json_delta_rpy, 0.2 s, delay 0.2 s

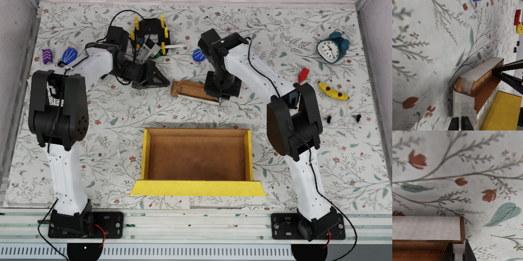R 383 -71 17, -7 0 -100, -21 -98 2, 8. L 427 102 33, -1 -82 -57, -14 -57 81, 2. Camera -6 11 867, 31 -1 -95, 1 -100 1

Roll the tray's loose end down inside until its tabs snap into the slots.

{"right": {"grip": 0.01}, "left": {"position": {"x": -0.1, "y": -0.7, "z": -0.1}, "grip": 0.02}}
